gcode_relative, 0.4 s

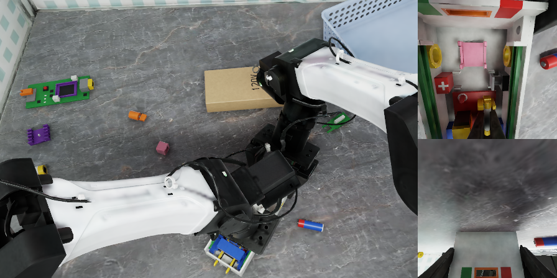R 274 -34 32, -46 26 -85, -49 -87 0, 72. L 184 4 26, 10 -17 -98, -49 -87 10, 7. Camera -1 5 713, 47 11 -88, 6 -99 -9

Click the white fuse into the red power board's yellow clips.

T1 G91 G1 X-0.6 Y0.6 Z0.2 A0.0 B0.0 C0.0 S62.0
T2 G91 G1 X3.8 Y-4.0 Z7.3 A-1.0 B-1.8 C-0.1 S21.7
